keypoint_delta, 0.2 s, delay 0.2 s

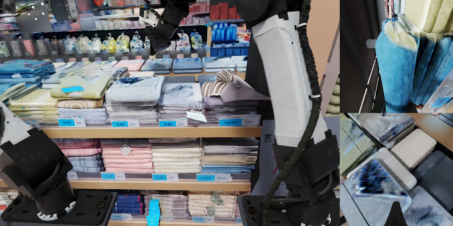R -63 123 703, -47 73 50, 73 0 69, 0. L -654 235 608, -13 6 99, 1 100 -6, 24. Camera 347, -2 45 89, 100 5 0

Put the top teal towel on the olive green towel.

R500500500 L534418506499477503500499498
